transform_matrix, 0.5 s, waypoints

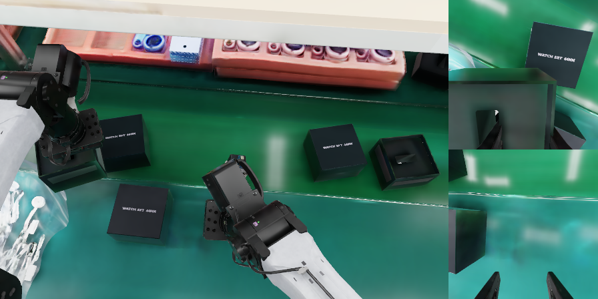R 271 -22 112, 31 27 -91, 9 -96 -25, 51. L 378 265 167, 19 13 -97, 42 -91 -3, 40. Camera 85 -41 769, 45 4 -89, 9 -100 0
right matrix: 0.947 0.091 0.308 0.271 0.005 -0.963 0.269 -0.022 0.321 -0.253 -0.913 0.112; gripper: 0.051
left matrix: 0.886 0.422 0.190 0.378 0.405 -0.906 0.125 0.265 0.225 -0.034 -0.974 0.167; gripper: 0.040

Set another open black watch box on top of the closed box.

right matrix: 0.947 0.090 0.309 0.271 0.005 -0.964 0.267 -0.022 0.322 -0.252 -0.913 0.112; gripper: 0.052
left matrix: 0.966 0.073 0.249 0.300 0.072 -0.997 0.016 0.159 0.250 0.002 -0.968 0.175; gripper: 0.034
